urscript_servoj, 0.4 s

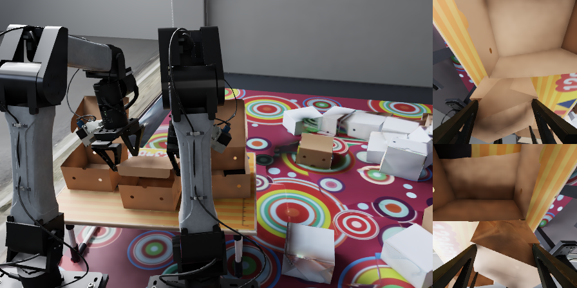R joints 11 105 82 -73 -7 92, 303 -65 97, -12 11 -99, -98 -15 10, 88. L joints -8 109 86 -74 10 -83, 316 73 94, -14 -16 -98, 96 -25 -10, 87. Camera -430 -195 579, 86 5 -50, 6 -100 0
servoj([0.1887, 1.8295, 1.4285, -1.2664, -0.1302, 1.6130]) # right
rq_move(11) # right
servoj([-0.1407, 1.8937, 1.4951, -1.2976, 0.1735, -1.4520]) # left
rq_move(13) # left

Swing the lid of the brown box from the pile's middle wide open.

servoj([0.1828, 1.8118, 1.4221, -1.2696, -0.1873, 1.6337]) # right
rq_move(12) # right
servoj([-0.1410, 1.8824, 1.5025, -1.3135, 0.2112, -1.4401]) # left
rq_move(12) # left
